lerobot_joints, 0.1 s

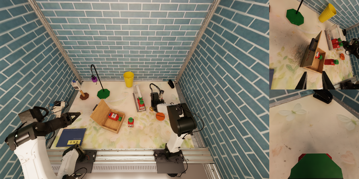R joints 12 106 50 12 35 29, 441 -308 56, 70 -43 -57, -53 -85 0, 46. L joints 36 45 61 -78 49 9, 186 284 270, 70 -42 -57, -1 -81 58, 26. Camera -58 -60 801, 64 -1 -77, -1 -100 1
{"right_j1.pos": 12.4, "right_j2.pos": 105.9, "right_j3.pos": 49.7, "right_j4.pos": 12.2, "right_j5.pos": 34.8, "right_j6.pos": 28.8, "right_grip.pos": 48, "left_j1.pos": 36.5, "left_j2.pos": 44.8, "left_j3.pos": 61.1, "left_j4.pos": -78.0, "left_j5.pos": 49.1, "left_j6.pos": 8.9, "left_grip.pos": 28}

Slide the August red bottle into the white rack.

{"right_j1.pos": 13.1, "right_j2.pos": 100.9, "right_j3.pos": 52.1, "right_j4.pos": 3.8, "right_j5.pos": 34.7, "right_j6.pos": 28.2, "right_grip.pos": 36, "left_j1.pos": 36.5, "left_j2.pos": 44.8, "left_j3.pos": 61.1, "left_j4.pos": -78.0, "left_j5.pos": 49.1, "left_j6.pos": 8.9, "left_grip.pos": 27}
